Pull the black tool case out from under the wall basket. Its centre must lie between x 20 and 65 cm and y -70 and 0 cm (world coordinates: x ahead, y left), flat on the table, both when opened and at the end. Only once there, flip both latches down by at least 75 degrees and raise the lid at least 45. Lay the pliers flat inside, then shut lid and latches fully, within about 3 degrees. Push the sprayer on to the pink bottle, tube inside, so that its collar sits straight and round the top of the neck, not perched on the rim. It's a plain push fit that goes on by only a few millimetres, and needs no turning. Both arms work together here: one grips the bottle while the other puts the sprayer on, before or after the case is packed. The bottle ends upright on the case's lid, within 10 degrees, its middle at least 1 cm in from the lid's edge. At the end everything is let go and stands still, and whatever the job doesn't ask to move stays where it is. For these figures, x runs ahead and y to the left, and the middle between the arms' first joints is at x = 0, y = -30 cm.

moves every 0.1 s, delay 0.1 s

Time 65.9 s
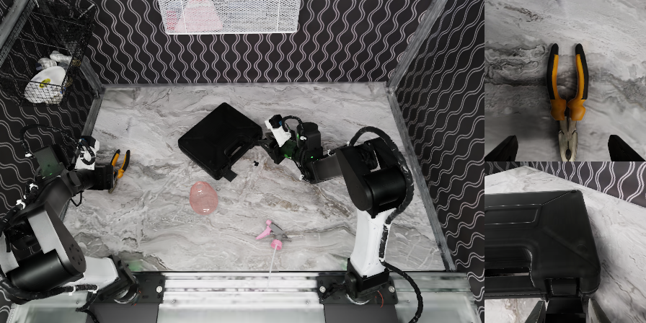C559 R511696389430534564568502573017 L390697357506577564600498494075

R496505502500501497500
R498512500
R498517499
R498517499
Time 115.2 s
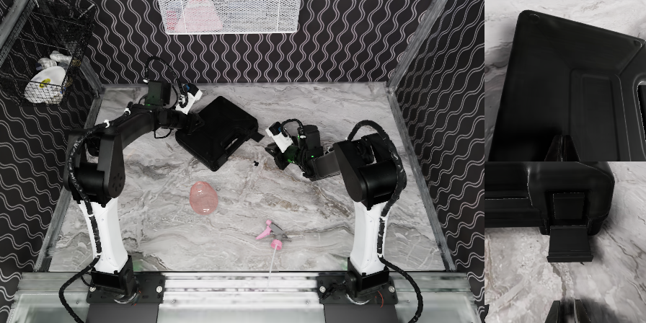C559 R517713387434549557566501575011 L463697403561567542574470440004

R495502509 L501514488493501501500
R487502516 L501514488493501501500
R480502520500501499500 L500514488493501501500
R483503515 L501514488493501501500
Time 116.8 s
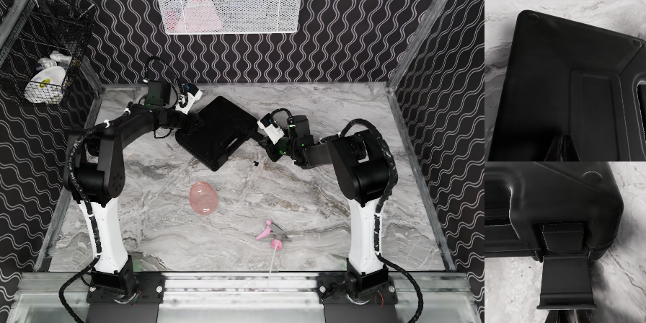C559 R511713393436555554567504574011 L463697403561567542574470440004

R488469514506501502500 L501514488493501501500
R486470515507500503500 L501514488493501501500
R484470516508500503500 L501514488493501501500
R483472515508499503500 L500514487493501501500
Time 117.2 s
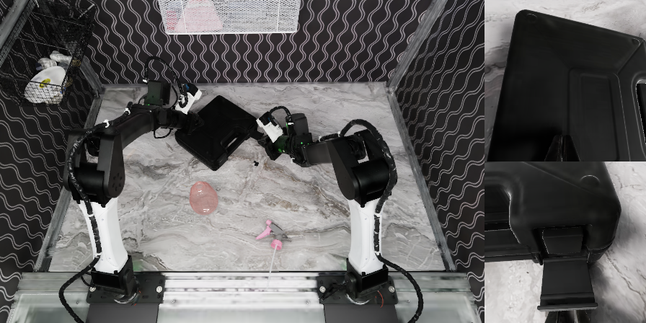C559 R510712395437555555568504573011 L463697403561567543574470440004

R483475515507499503500 L501514487493501501500
R485479514506499503500 L501514487493501501500
R490486511504500502500 L501514487493501501500
R493491509503500502500 L501514487493501501500
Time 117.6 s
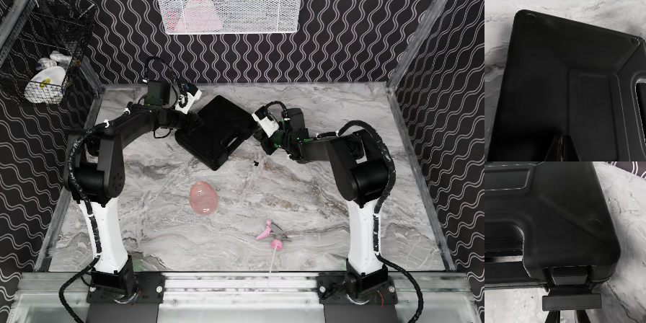C559 R507708397436553556567502574011 L463697403561567543574470440004

R493491508504500502500 L501514487493501501500
R493491508504500502500 L501514487493501501500
R493491508504500502500 L501514487493501501500
R494491508504500502500 L501514487493501501500
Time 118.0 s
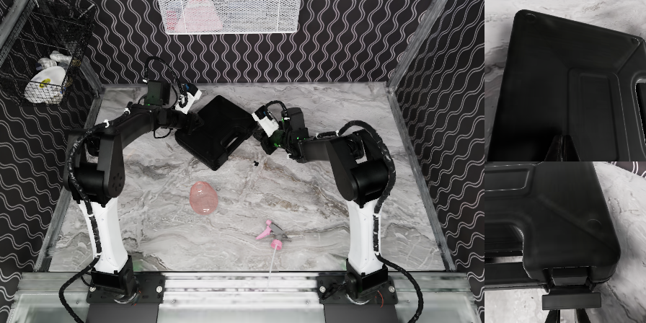C559 R507707397436553556567503574011 L463697403561567543574470440004

R494491507504500502500 L501514487493501501500
R495493506503500501500 L501514487493501501500
R496494504503500501500 L501514487493501501500
R498496503 L501514487493501501500
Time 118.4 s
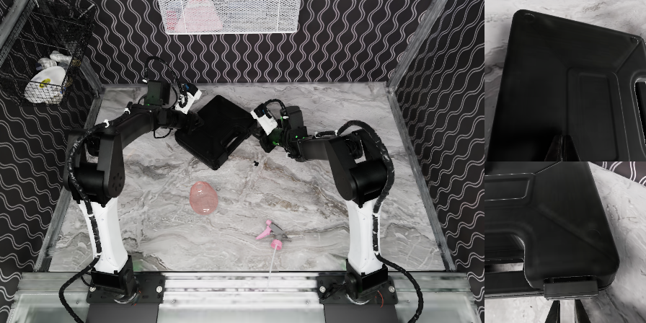C559 R505705399435551557567501574011 L462697403561567543574470440004

L501514487493501501500
R500502499 L501514486493501501500
R500503499 L501514486493501501500
R500502499 L501514486493501501500
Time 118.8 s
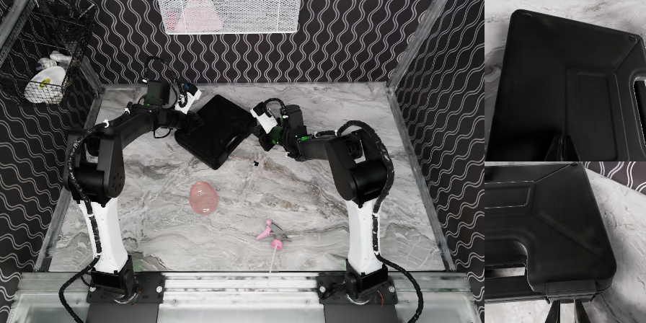C559 R505705400435549558567501574011 L462697403561567543574470440004

R500502498 L501514486493501501500
R500503498 L502514486493501501500
R500503498 L502514486493501501500
R501503498 L501514486493501501500
R501503498 L502514486493501501500
R501503498 L502514486493501501500
R500502498 L502514486493501501500
R500502498 L502514486493501501500
R501502499 L502514486493501501500
R501502499 L502514486493501501500
R500502498 L502514486493501501500
R500502498 L502514486493501501500
R500502499 L502514486493501501500
R501502499 L502514486493501501500
R500502498 L502514486493501501500
R500502499 L502514486493501501500
R503500496 L500511483492502501500
R506498493500499500500 L499507479491502501500
R516498484497501499500 L498495474494504500506
R525497477494503498500 L497483468497506498506
R531493471490509498500 L498472459503509496516
R532488469488513497500 L499462457509511493513
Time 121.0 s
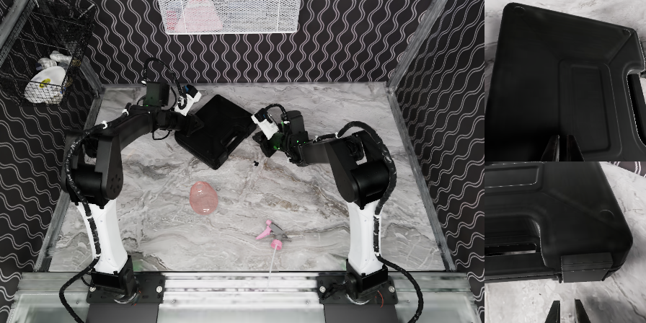C559 R507707392436553556567503574011 L462696398562567540573469439014

R529490477489513497500 L502460468512510492507
R524497475486515496506 L505457470516512490513
R521503471483516495506 L508452471520513488513
R518507468482515495500 L508451472521513488507
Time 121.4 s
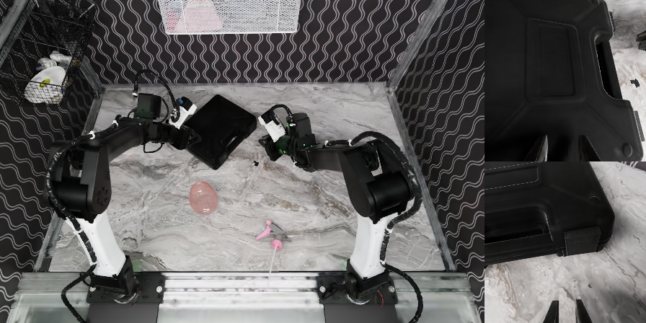C559 R512703386443559558575508566016 L460695384568564535567466434033

R517505464482515495500 L508447472523514487514
R518504463481517494500 L509443473526515486514
R519505465482516494500 L509444475526514487507
R519505464482516494506 L510442472528515486513
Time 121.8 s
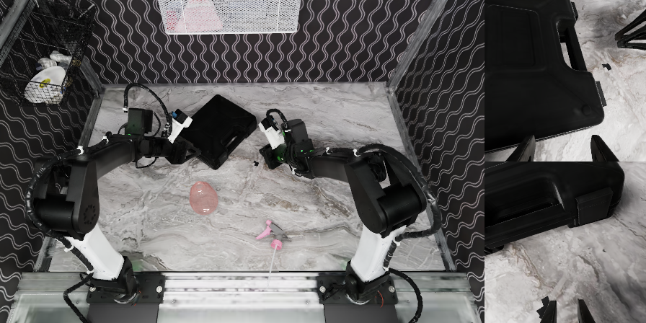C559 R512703376450568554581514556016 L460692372576556534558466426047

R521506461481517494506 L510443470529515485513
R521507463482516493500 L508447472527514486507
R520506461482517493500 L508446470527515486513
R521505460481517493500 L508445468528516486513
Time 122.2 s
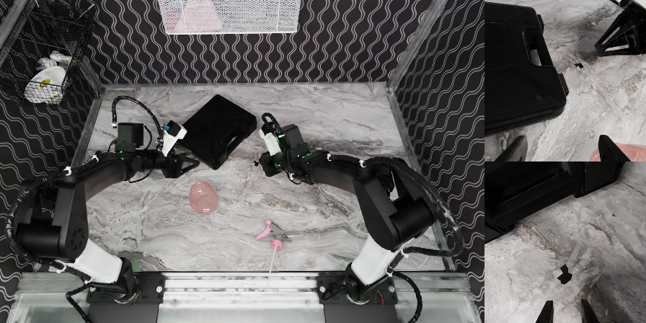C559 R512702367458576550587519545022 L460687362583544533549470418065

R521506463483516493500 L507448469526515487507
R522505461482517493507 L507448466527515487513
R522505459481518492507 L507448464528516486513
R522504462483516493500 L506453466526515487507
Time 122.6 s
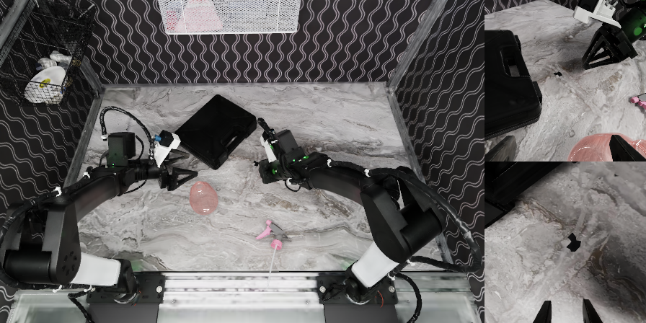C559 R512703357465584543592522532028 L461681351590532530539477411084

R522502459482517492500 L505456467527514488508
R522499457481519492500 L504459466528514489508
R520498452479520492506 L503470470526511491506
R520495451479521492506 L502478477525510493500
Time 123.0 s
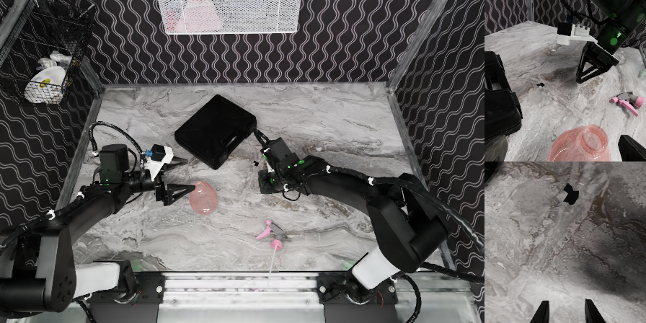C559 R513704345473591531596523516031 L461677342594521527530485406092

R520494451479522492507 L502492485518508495500
R521494450479523491500 L502501489513506496500
R521494450478523490505 L503497493511506496500
R521493450478522490500 L502488496512505497500
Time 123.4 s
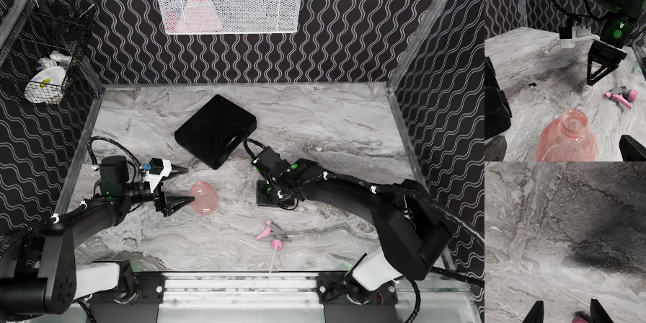C559 R512703331481597518598520496038 L461684337595519525528485405093

R520493449478522491505 L502477500515505497500
R520493449478521491500 L502475500515505497500
R520493461482517493500 L502475499514505497500
R519492465484515493500 L502476499513505497500
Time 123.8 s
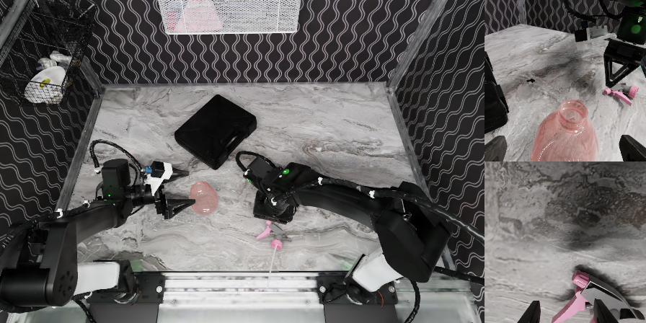C559 R513703319486599503597514478043 L461684338595518525527487405093

R518491469486514493500 L502478499512504497500
R516491469487512493500 L502483500509503498500
R516490472488511494500 L501490501505502499500
R516491480491509494500 L500495501
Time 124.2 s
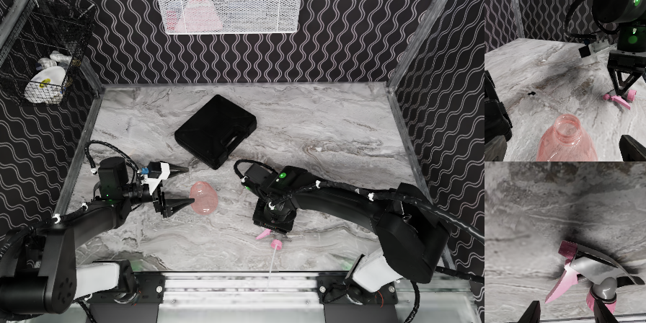C559 R513703312488599493594509467043 L461679337597513523523497403093

R516491482492507494505
R516492483493505494505
R516492483493504494500 L500503500
R517492483493504494500 L500503500
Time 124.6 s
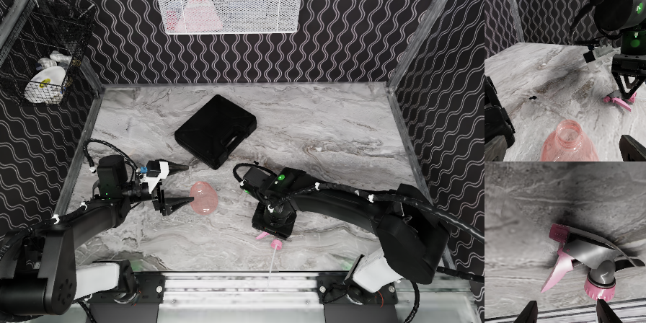C559 R512703309488599489593507463047 L461678337597512523523498403093

R517492483493504494500 L500503500
R517493482493504494500 L500502500
R518493485495503494500 L500502500
R519493488495503493500
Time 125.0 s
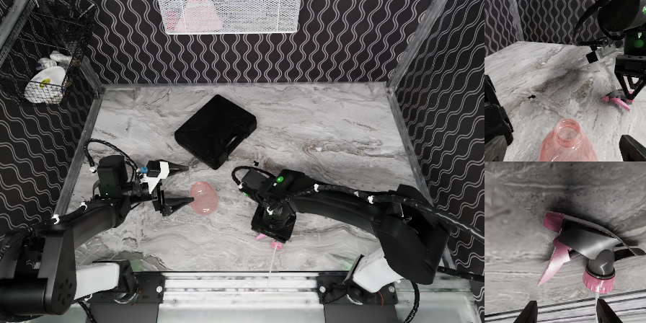C559 R512703307488598487592506462047 L461678337597512522523497403093

R520494490496503493500
R520495491496502493500
R519495491496502493500
R519495491496502493500
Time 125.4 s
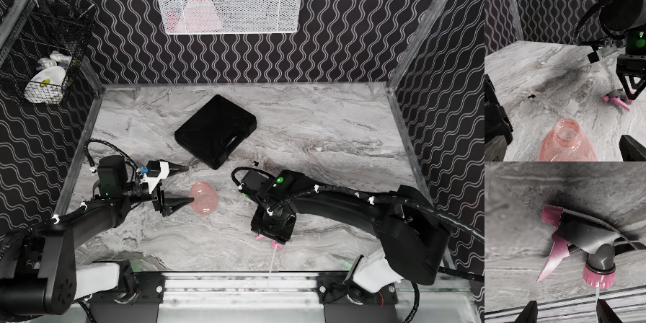C559 R512702306488598486592506461047 L461678337597512522523497403093

R518495492497502494500
R515496494497501495500
R512498495498501496500
R509501497498500496500
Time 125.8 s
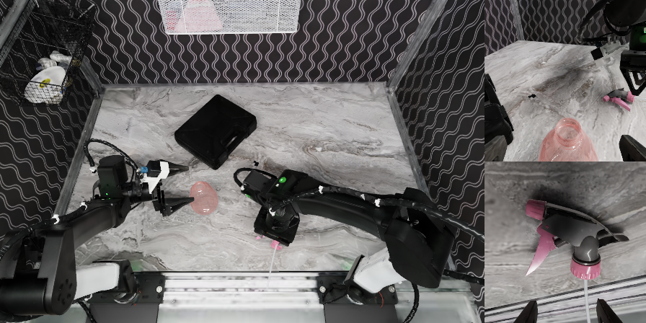C559 R515701304491598484592502460047 L461678337597513523523497403093

R505501499
R503501501
R501501501
R500501502
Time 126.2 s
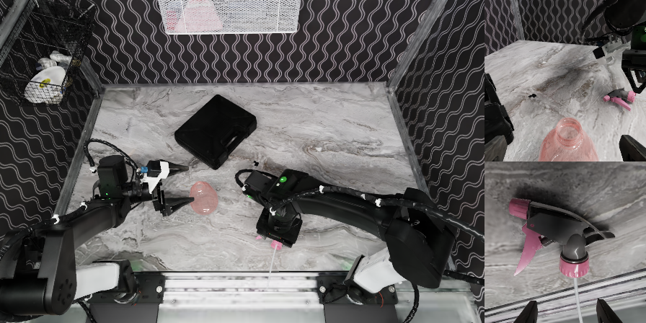C559 R516701303493598483591499460047 L461678337596513523524497403093

R499501501
R499501501
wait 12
R498506503502500502500 L503499504503498500500
R496513506503501504500 L505498508506497500500
R500523505503501504500 L510504507506498499500
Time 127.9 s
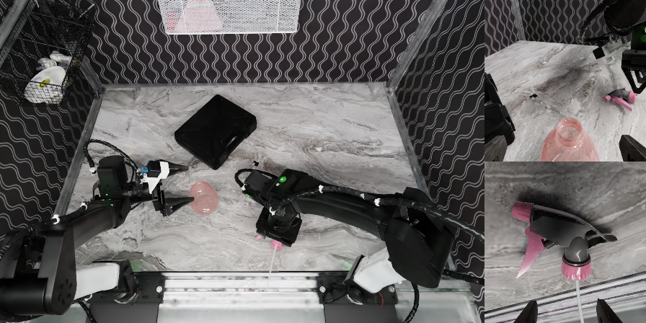C559 R515702304491598485592502460047 L461678338596512524525499403093

R505531502 L514509505504499499500
R508533498499501499500 L514515503503500499500
R509531496498501497500 L513514502505500499500
R506520497 L509517504505499499500
